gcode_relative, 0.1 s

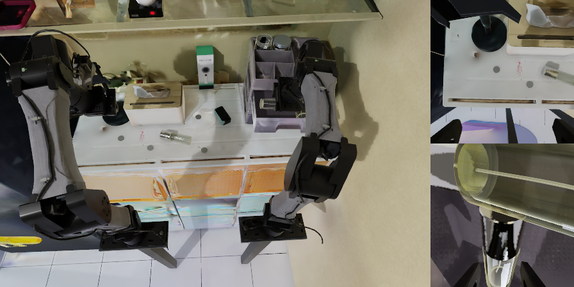R 344 -255 162, 42 17 -89, -90 2 -43, 42. L 273 269 250, 45 -1 -89, 3 -100 3, 92. Camera -178 -23 779, 52 -3 -85, -6 -100 0

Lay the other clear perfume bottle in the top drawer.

T1 G91 G1 X0.0 Y-0.3 Z-0.3 A-0.1 B0.1 C0.0 S41.9
